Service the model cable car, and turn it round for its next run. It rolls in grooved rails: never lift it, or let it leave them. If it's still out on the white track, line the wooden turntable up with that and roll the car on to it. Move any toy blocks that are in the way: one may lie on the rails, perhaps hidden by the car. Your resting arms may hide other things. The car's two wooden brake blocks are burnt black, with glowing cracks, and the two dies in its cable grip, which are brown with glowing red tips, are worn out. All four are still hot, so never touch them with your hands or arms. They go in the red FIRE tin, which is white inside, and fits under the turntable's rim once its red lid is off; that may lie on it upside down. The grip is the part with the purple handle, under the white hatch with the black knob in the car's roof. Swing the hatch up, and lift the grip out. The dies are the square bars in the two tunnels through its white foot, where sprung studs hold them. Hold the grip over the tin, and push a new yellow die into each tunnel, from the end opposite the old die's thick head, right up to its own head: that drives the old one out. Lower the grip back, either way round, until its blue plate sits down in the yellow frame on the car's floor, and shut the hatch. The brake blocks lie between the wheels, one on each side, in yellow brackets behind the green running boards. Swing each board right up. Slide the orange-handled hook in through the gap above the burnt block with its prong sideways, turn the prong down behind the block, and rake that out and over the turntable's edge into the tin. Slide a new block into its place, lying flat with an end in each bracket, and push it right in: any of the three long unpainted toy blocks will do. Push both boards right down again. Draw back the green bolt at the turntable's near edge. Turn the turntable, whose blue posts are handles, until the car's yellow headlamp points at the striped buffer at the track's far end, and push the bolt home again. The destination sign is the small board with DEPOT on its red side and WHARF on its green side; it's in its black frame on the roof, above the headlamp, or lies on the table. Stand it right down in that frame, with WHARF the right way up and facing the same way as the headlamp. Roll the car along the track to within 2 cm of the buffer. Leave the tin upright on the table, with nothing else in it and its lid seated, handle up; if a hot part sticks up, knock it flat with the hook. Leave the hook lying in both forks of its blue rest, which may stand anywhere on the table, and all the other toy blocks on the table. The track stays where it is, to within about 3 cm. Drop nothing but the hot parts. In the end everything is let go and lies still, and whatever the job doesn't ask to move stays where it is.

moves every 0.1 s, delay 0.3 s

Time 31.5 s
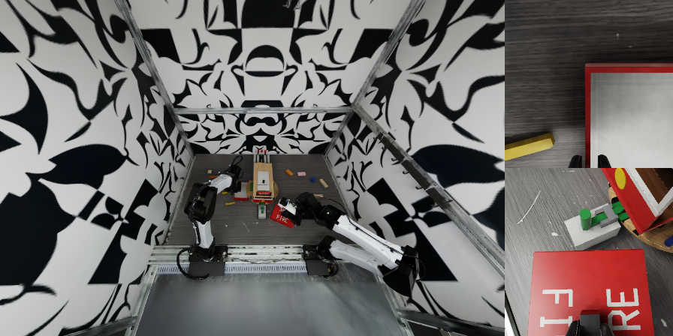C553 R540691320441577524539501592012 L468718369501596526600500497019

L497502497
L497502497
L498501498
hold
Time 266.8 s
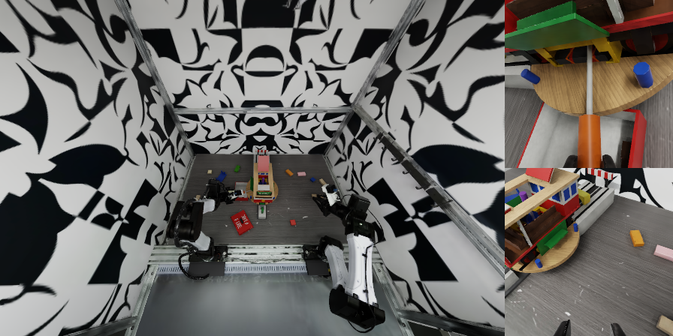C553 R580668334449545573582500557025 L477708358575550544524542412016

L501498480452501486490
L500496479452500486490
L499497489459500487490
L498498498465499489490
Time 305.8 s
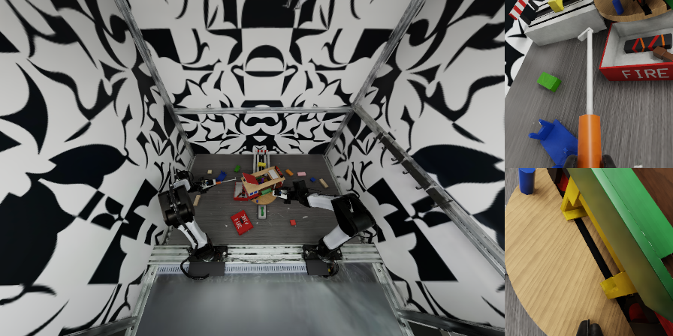C553 R533710359425561527503462593000 L437700371574547548522550416016

R499500502501487501500
R498499501501487501500
R498499501501487501500
R497500500501487502500
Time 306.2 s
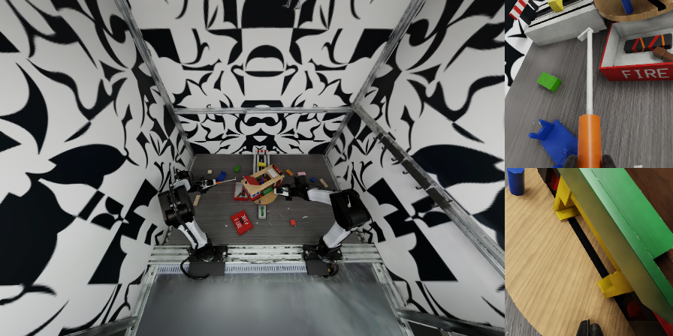C553 R535710362423561519493462592000 L437700371574547548522550416016

R497500499501487502500
R496499499501488503500
R496499499501488503500
R495498502501488504500
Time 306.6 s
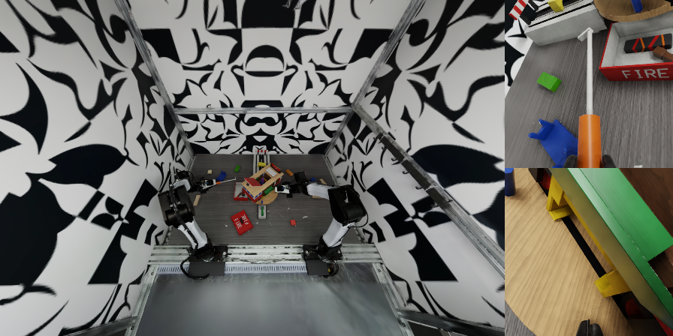C553 R536710365422561513486462592000 L437700371574547548522550416016

R494497504501488505500
R493496506501489506500
R492495505502490507500
R491494506503491509500
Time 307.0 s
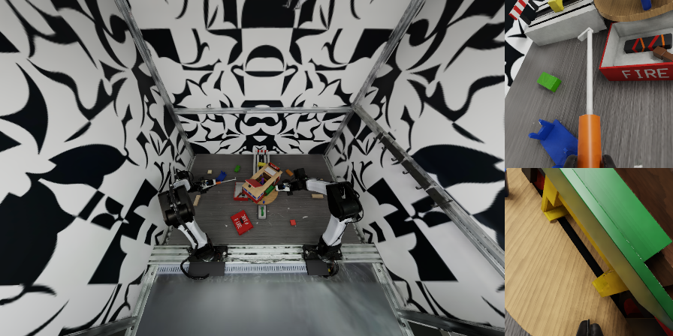C553 R536710368421561507479462590000 L437700371574547548522550416016

R490494508503492510500
R489493510503493510500
R488492511503494510500
R489492508502495510500
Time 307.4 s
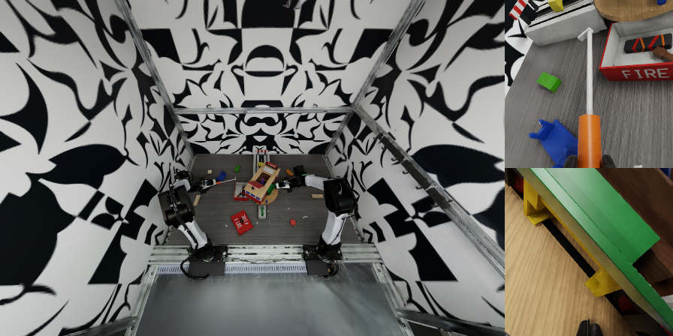C553 R535710372419558503475460588000 L437700371574547548522550416016

R489492507501496510500
R489491506502496511500
R489491507502497511500
R487492506502496510500
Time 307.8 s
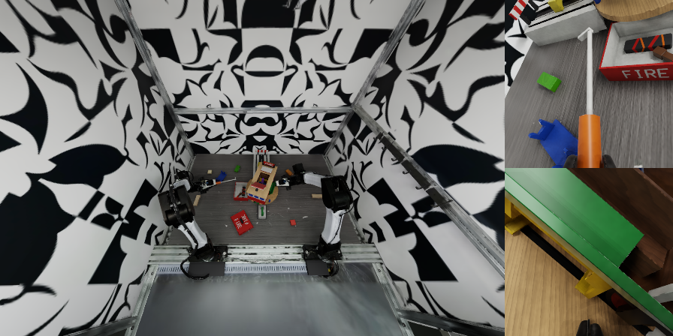C553 R534709377416554502476458587000 L437700371574547548522550416016

R485493505501496508500
R486495503501495507500
R489496502501496506500
R490496499501496505500
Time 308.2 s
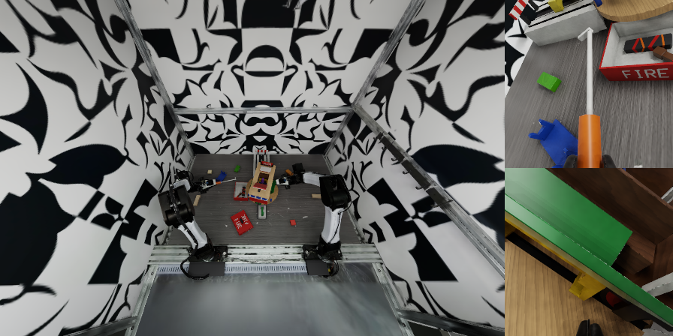C553 R533709379413549502478457588000 L437700371574547548522550416016

R491496497501496504500
R492496496501496504500
R492496496501497504500
R492496496501497504500
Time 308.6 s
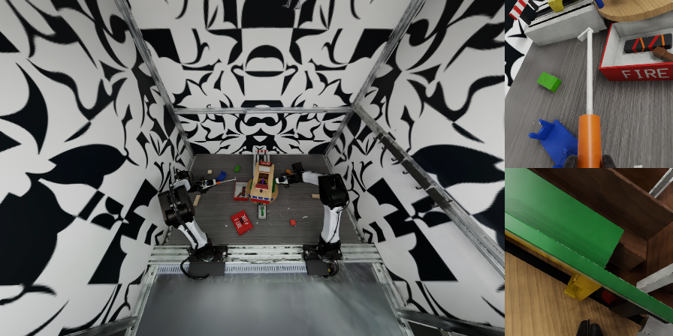C553 R532709381412547502478457587000 L437700371574547548522550416016

R492496496501497504500
R493496496501497503500
R495496496500498503500
R498496498
R500497499
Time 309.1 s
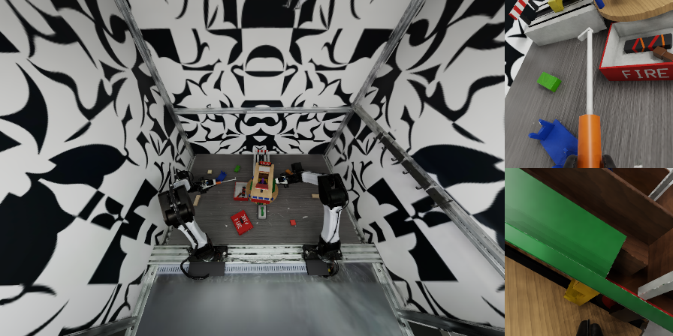C553 R531709381411546501478456587000 L437700371574547548522550416016

R501499499
hold
R502500499
hold
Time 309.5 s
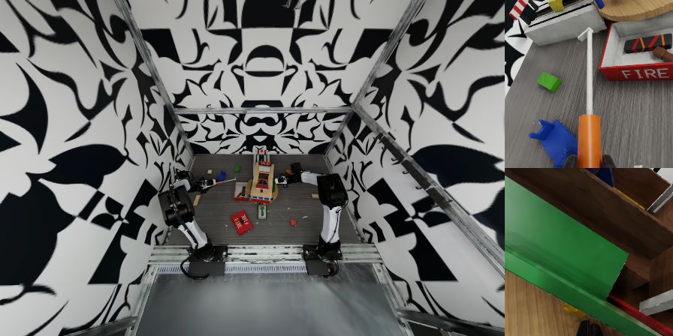C553 R530708380410544500477455586000 L437700371574547548522550416016

hold
hold
hold
hold
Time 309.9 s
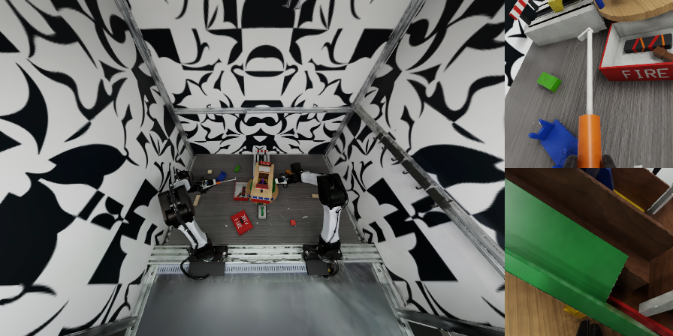C553 R530708380410544499477455586000 L437700371574547548522550416016

hold
R504499503
R507499507500502500500
R504498508
R499498508
R496498508
R495498510
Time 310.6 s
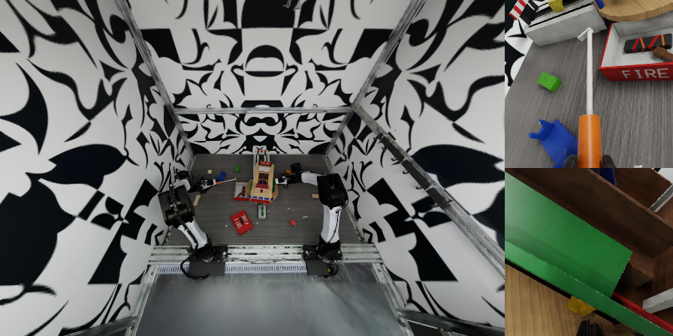C553 R530709380410544500478455587000 L437700371574547548522550416016

R495498511
R495498511502499500500
R496498509
R496498508
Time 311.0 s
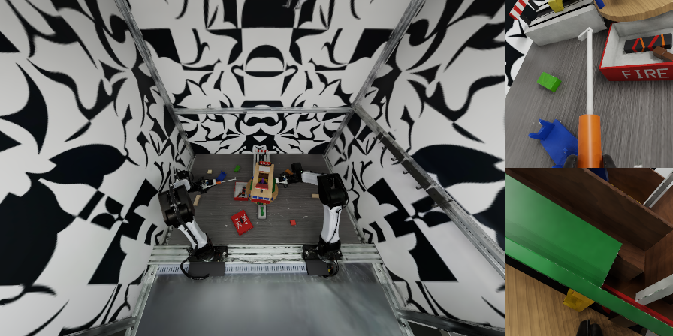C553 R531709381410544500479457588000 L437700371574547548522550416016

R497498506
R498498506
R498498506
R498498506
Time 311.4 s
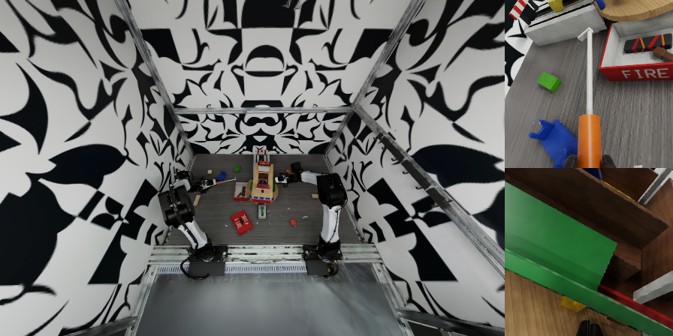C553 R530709382410544500479457588000 L437700371574547548522550416016

R499498504
R500499503
hold
hold
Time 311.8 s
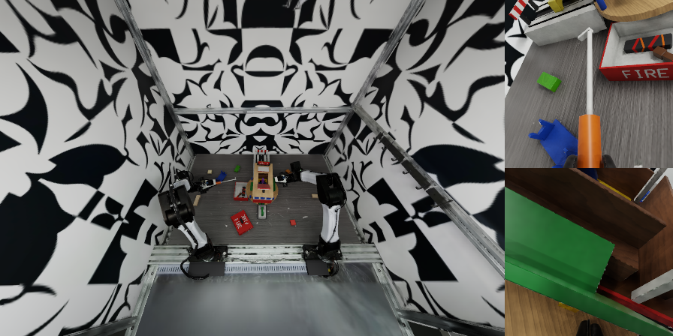C553 R530708383410544500478456587000 L437700371574547548522550416016

hold
hold
R501502494499500499500
R502502487
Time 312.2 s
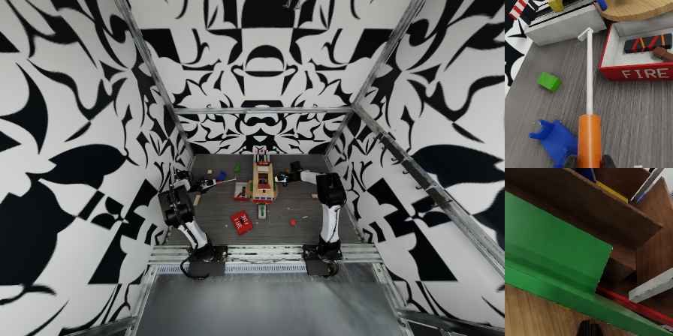C553 R529708383410544500478455587000 L437700371574547548522550416016

R508501483497499499500
R514499480495498498500
R524485482496499499500
R533476483495499499500
R539464498500503500500
R538453512506505501500
R525457506506507503532
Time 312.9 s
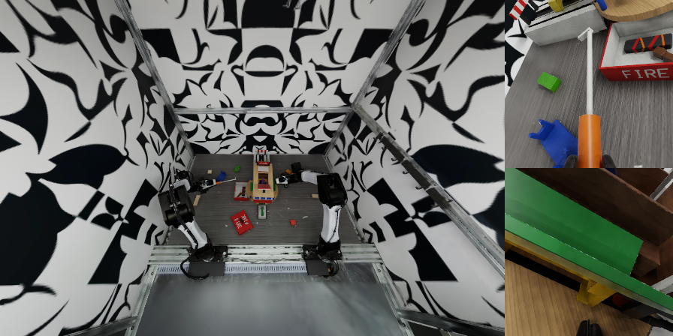C553 R533709380411545497476457587000 L437700371574547548522550416016

R513468495503508504532
R506480476498512505521
R504488465494516506500
R503489462493521507500
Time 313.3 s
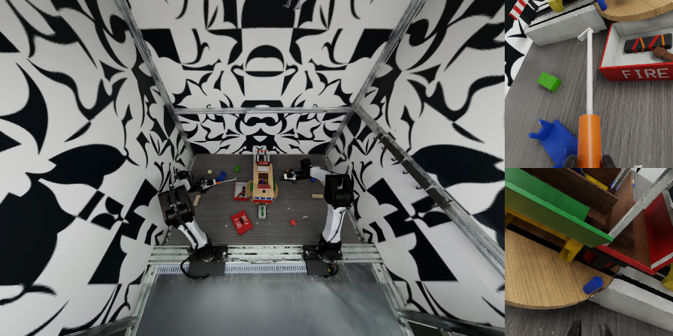C553 R544700385411545506482453586021 L437700371574547548522550416016

R502486468494525507500
R503487474495532506500
R505490477494537506500
R504496472490543507500
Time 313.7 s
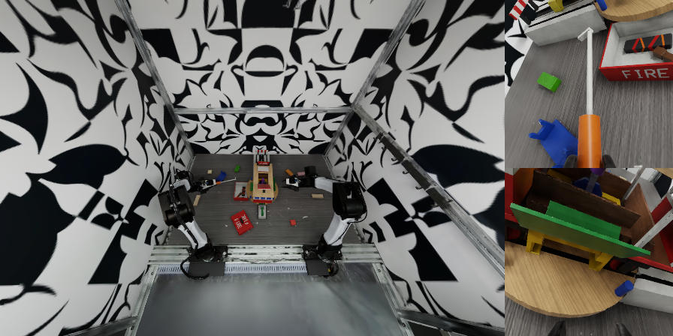C553 R546700371411542515497460592031 L437700371574547548522550416016

R504500468487547509500
R502499468489546509500
R502497473492545510500
R503492483495543510500
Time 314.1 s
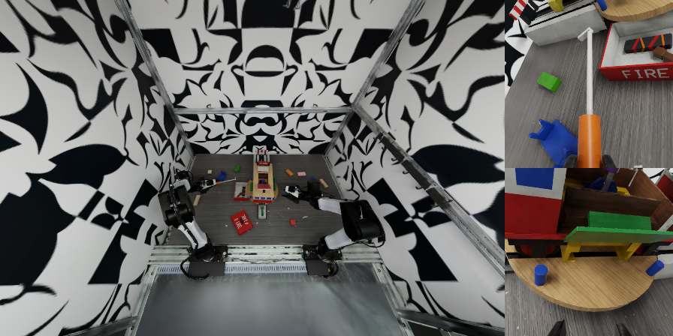C553 R546702356418544537526471592031 L437700371574547548522550416016

R505492487496542510500
R506493490497540510500
R508496489496539510500
R510504487494540509500
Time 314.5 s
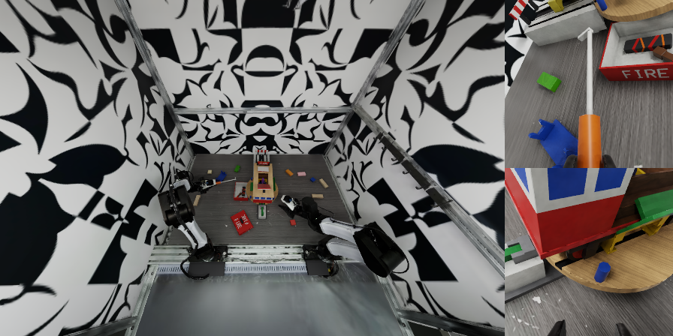C553 R541704341431546555554482582031 L437700371574547548522550416016

R512508486493541508500
R503506482494539507500
R493500480495536507500
R478490480499530508500
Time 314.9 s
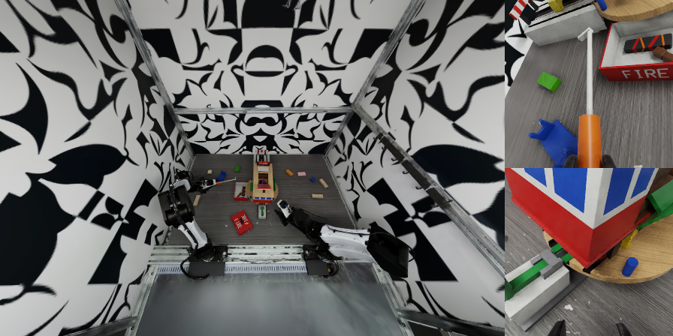C553 R535704331443547568572489568031 L437700371574547548522550416016

R471486481501526509500
R476487487502521508500
R483488492503517507500
R499490501504513505500
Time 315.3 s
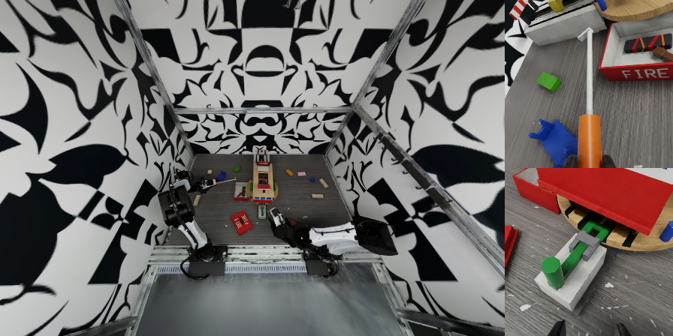C553 R525707320457552573585495553031 L437700371574547548522550416016

R508492506505511503500
R512493508505508502500
R510492507506507501500
R508492507506506501500
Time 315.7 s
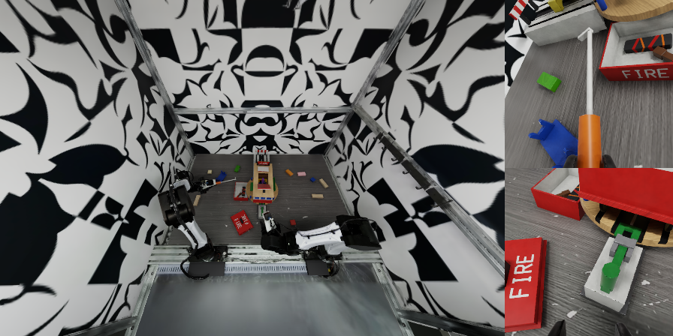C553 R516705314462552577590500545031 L437700371574547548522550416016

R507492506505505502500
R505492505505504502500
R504494504504503501500
R503496503502502501500
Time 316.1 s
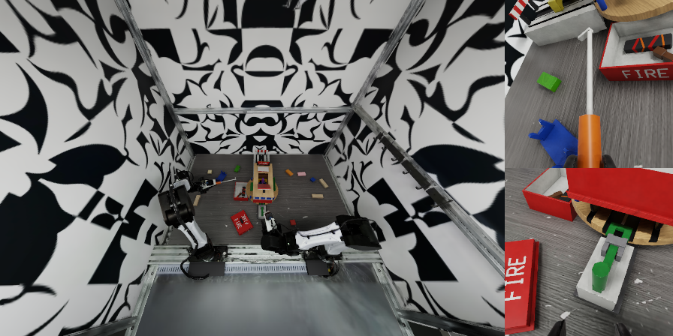C553 R517705315464551578591500542031 L437700371574547548522550416016

R502498501
hold
hold
hold
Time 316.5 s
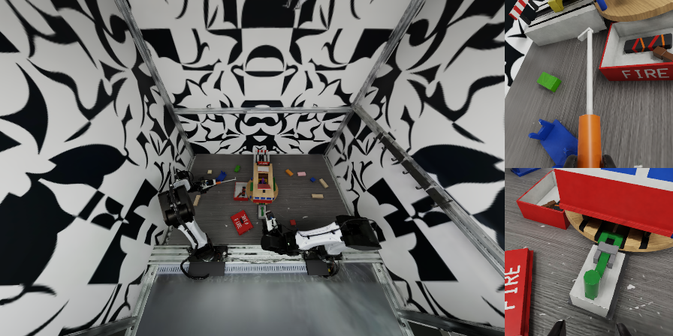C553 R518704316467548581592499539031 L437700371574547548522550416016

R494503513500498501500
R488507527501497503500
R488511528500497502500
R488515520499496500500
R487514509498495500500
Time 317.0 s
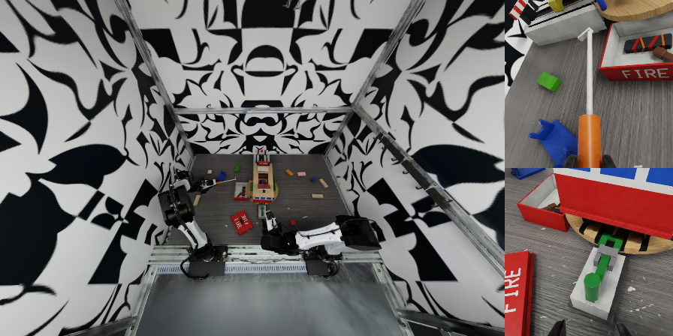C553 R518703318466546582593500538031 L437700371574547548522550416016

R489512506498495500500
R492512506498496499500
R494511505498497499500
R495511503498497499500
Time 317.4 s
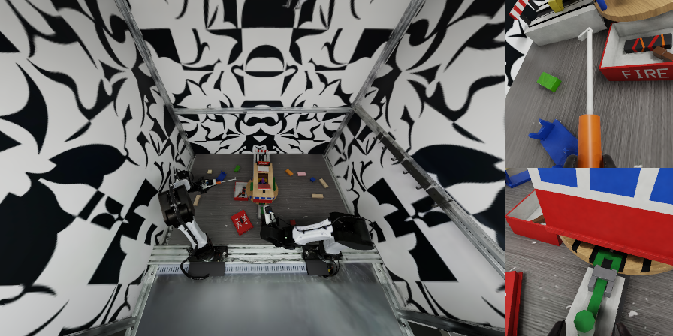C553 R516705325467545583593500537031 L437700371574547548522550416016

R495510502498497499500
R496509501498497499500
R496509500498497499500
R496508500497497499500
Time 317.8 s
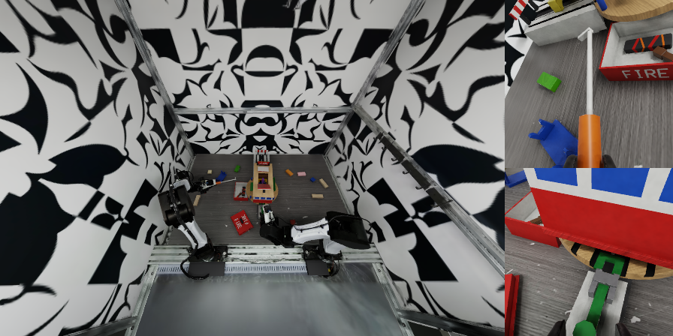C553 R516706327467545583593500537031 L437700371574547548522550416016

R496509500497497499500
R496509500497497499500
R497507499498497500500
R497504499
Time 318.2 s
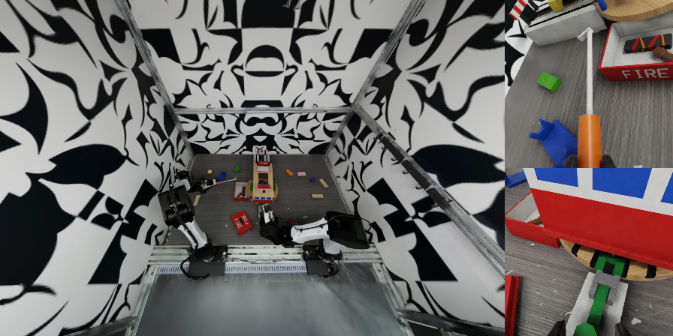C553 R515706327467545583593500537031 L437700371574547548522550416016

R499502499
R501502500
R502502500
R502501500
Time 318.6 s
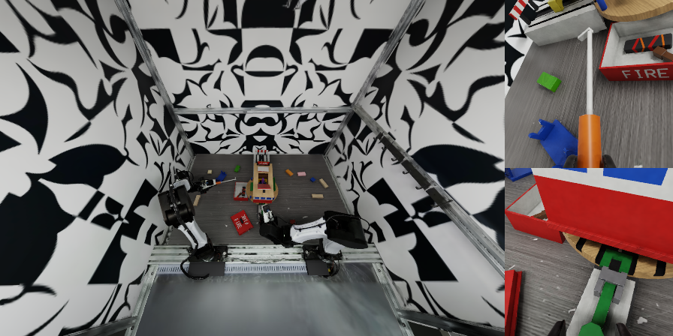C553 R514708327465547581592501539032 L437700371574547548522550416016

hold
hold
R501500500500501499495
R501500500500501499495
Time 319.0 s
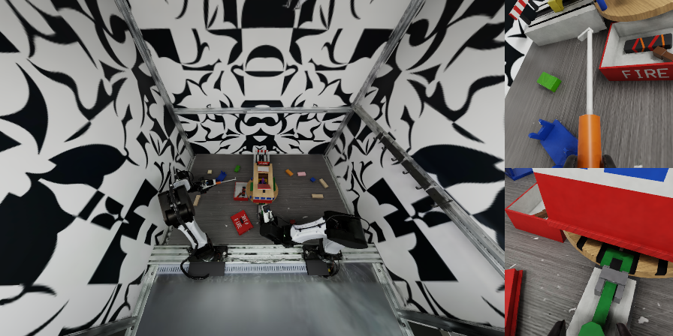C553 R514708327465547581592501540032 L437700371574547548522550416016

R501500500500501499492
R500500500500501499492
R500500500500501499492
R500499501500501500492
R499498501501501501492
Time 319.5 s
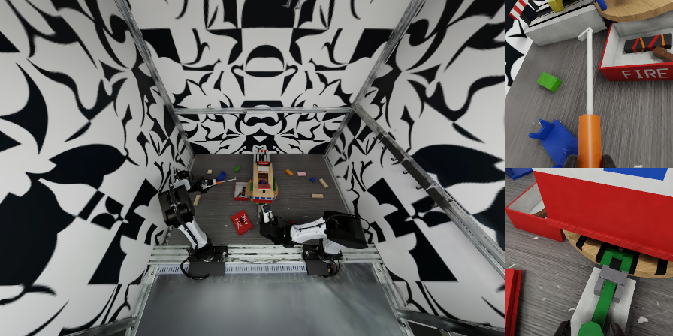C553 R515709327465547581592500540023 L437700371574547548522550416016

R500497501501501501493
R500497501501501501494
R500497502501501501495
R500497502501501501495
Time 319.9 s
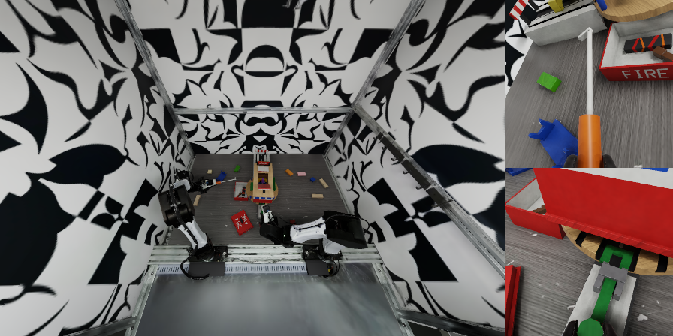C553 R515709327465548580592500540015 L437700371574547548522550416016

R500497501501501500506
R500497501
R500498501
R500498502
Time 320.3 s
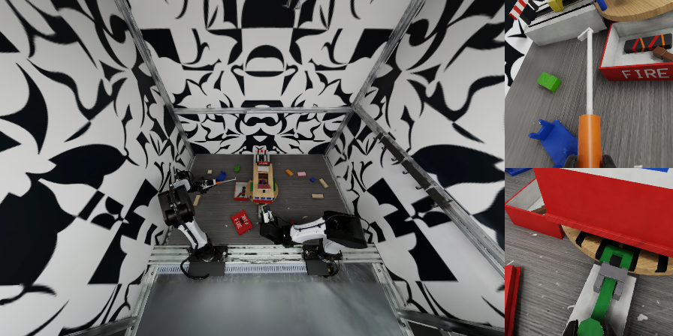C553 R515709327465548580592500540015 L437700371574547548522550416016

R500498502
R500498501
R500498501
R500498501
R500498501
R500498501
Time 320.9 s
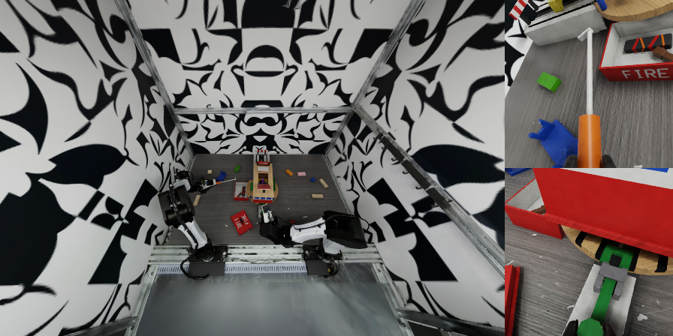C553 R515709327465548580592500540015 L437700371574547548522550416016

R500498501
R500498501
R500498501
R499497503501499501500
R497497504
R497497507
R498497510
R498497512
R499497512
R499498510
R499498509500500501500
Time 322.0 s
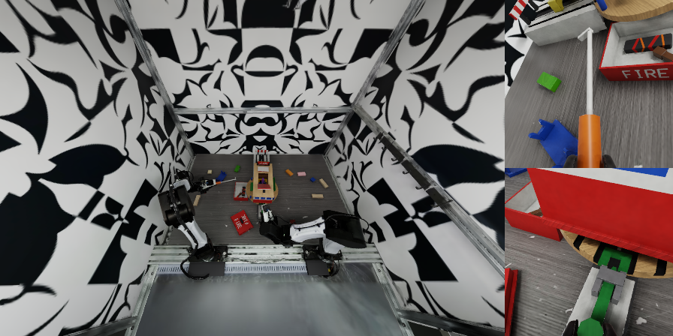C553 R515709328466548581592500539015 L437700371574547548522550416016

R499498506
R499498505
R499498504
R499498504
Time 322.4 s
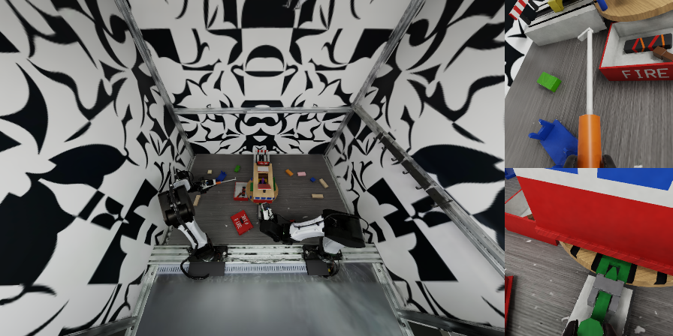C553 R515709330466548581592500539015 L437700371574547548522550416016

R499498504
R499498503
R499498502
R499498501
R499498501
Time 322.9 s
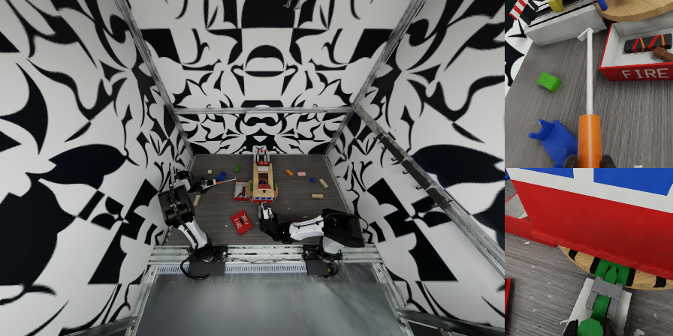C553 R515709331466548581592500539015 L437700371574547548522550416016

R499498501
R499498501
R499498501
R499498501
R499498501
R499498501
R499498501
R499498501501499501540
R499498501501499501540
R498501497499498501523
R497505491498497500500
R498506491497497499500
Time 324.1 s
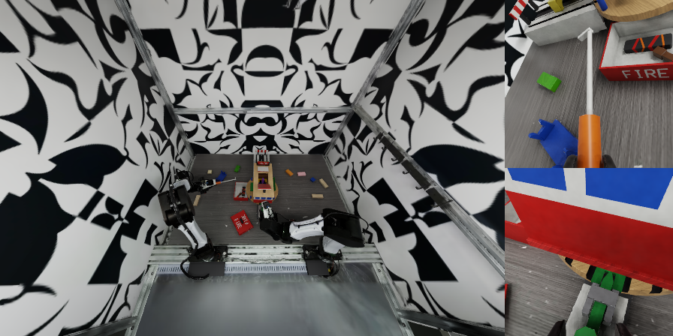C553 R515708333467546582593499537043 L437700371574547548522550416016

R498506491497497499500
R499506493497497499500
R501506495497498499500
R502505497
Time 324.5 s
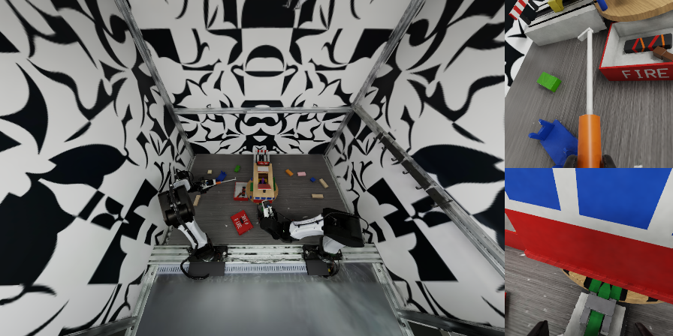C553 R515707333467545583593500538054 L437700371574547548522550416016

R502504498
R502503498
R502503499
R502502500
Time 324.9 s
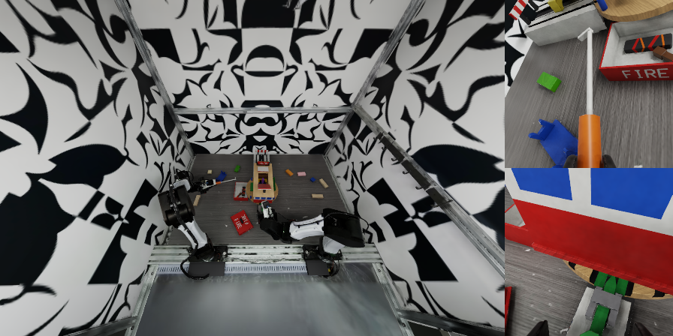C553 R514708332466546582592500539054 L437700371574547548522550416016

hold
hold
hold
hold
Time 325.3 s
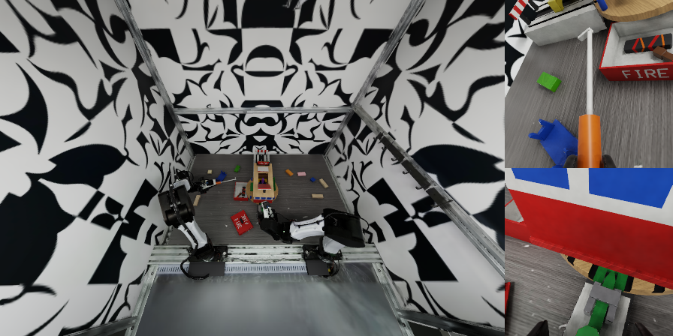C553 R515709332466548581592500539054 L437700371574547548522550416016

R508495490500501498500 L502494500511500501490
R515490479500502496500 L504489501521500502490
R517487475500502495500 L511488488525499501490
R519487479501503494500 L514484480528498500490
R523489483501501492500 L519487481525498500490
R525487482501498491500 L522492488521498499490
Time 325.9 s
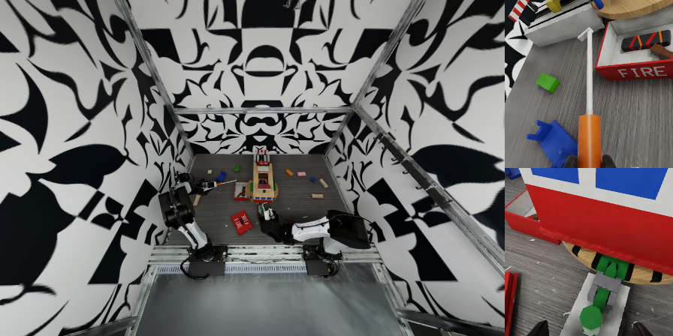C553 R516706327464549580591500541054 L438702369574544551522555420016

R534479487502496492500 L525498497515500499490
R544477492502495492500 L529503499510501499490
R550480499501493491500 L524503501507502499490
R549485501500491490500 L518506500504501500490
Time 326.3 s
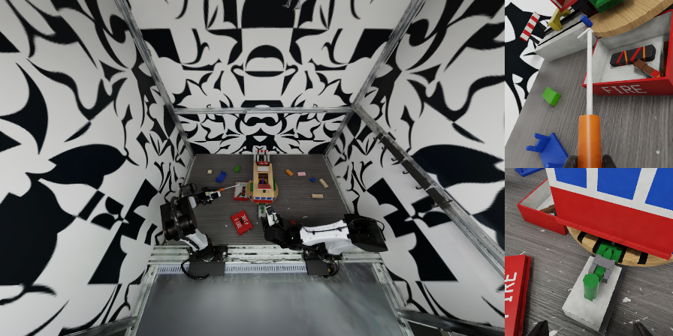C553 R520700320462550578589499545054 L446704360573535559525567430016

R547491504498488489500 L508504503
R544495503498485489500 L502501504502498501490
R541492505498486492500 L498499506502497501490
R538489505499486494500 L497500505502497501490
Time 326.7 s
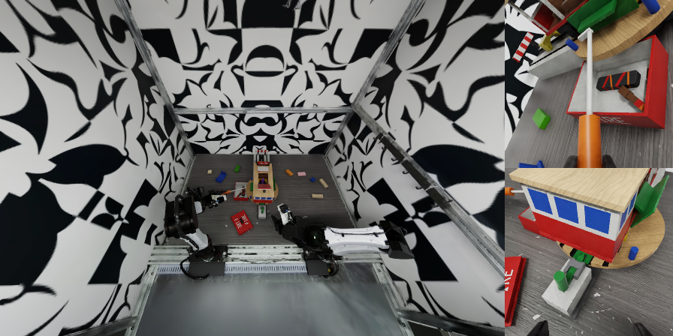C553 R534689319456548576587501549054 L455707357577530556524569431016

R532489505499487495500 L497501504501497501490
R525491503499486495500 L498502503501497502490
R517490500500485496500 L498502502
R513483499501485498500 L499501502
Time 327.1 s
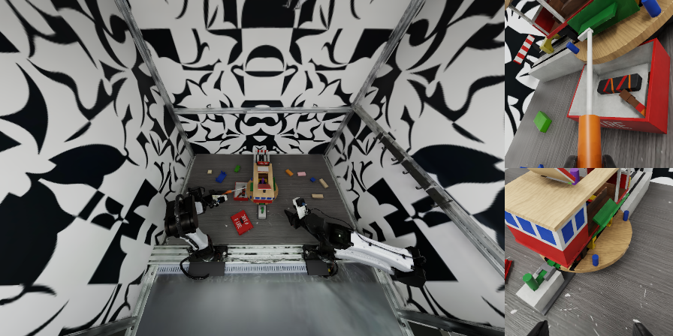C553 R551681324452546575585503553054 L455706358577529557524569432016

R509477499503485500500
R508473499504485501500
R507474499504485501500
R507475498504485501500
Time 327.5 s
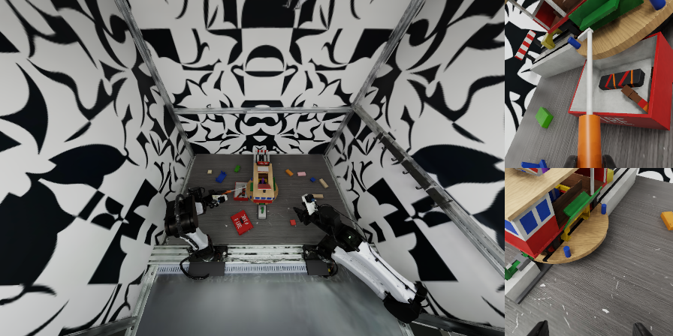C553 R562681328452549573584501554054 L455707358575530559525570433016

R508475500504486500500
R510477502504488500500
R513477504503491500500
R515477505503493501500
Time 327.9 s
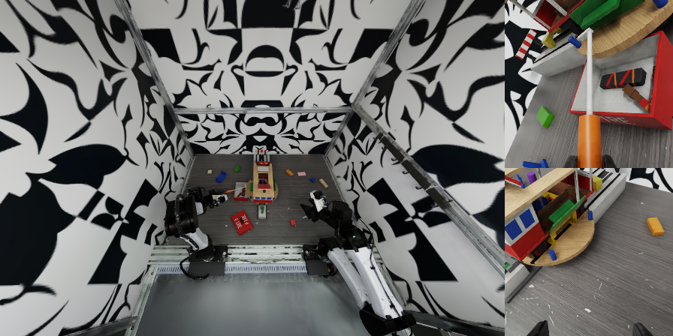C553 R570676330451548573583501555054 L455707358575530559525570433016

R512478505503495501500
R510480505503496501500
R502485502503495501500
R497487501502494501500
